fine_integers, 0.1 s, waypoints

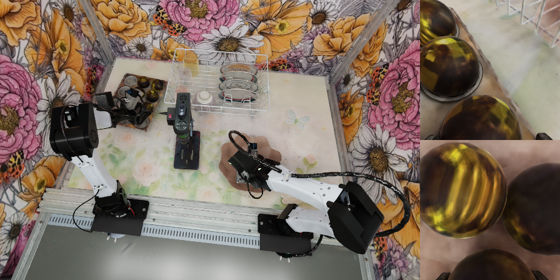R 183 -162 40, 41 -3 -91, 3 -100 4, 57. L 428 315 49, 68 -52 -51, -58 -81 5, 66. Camera -133 -23 895, 46 3 -89, 10 -99 2
18251,-16243,4038,30384,541,6446,5696,42751,31503,4855,23596,-7180,13126,6640

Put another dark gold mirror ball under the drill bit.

18588,-13417,9528,30374,1120,8128,5440,40263,33507,11923,21859,-8449,13482,6762
